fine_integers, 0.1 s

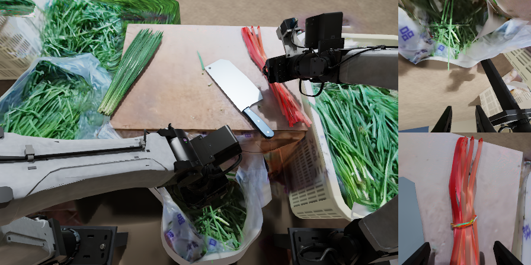R 482 -221 61, 63 19 -75, 30 -95 1, 76. L 107 -27 19, -24 -34 -91, 50 -85 18, 30. Camera 40 11 561, 41 0 -91, 1 -100 0
48171,-22098,6134,-28176,-4351,-10568,7591,10736,-2706,1886,27394,6976,-4647,3013

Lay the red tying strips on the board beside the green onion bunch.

48591,-22368,3152,-28459,-4360,-9803,7638,10990,-2285,2343,27568,6649,-4539,3028
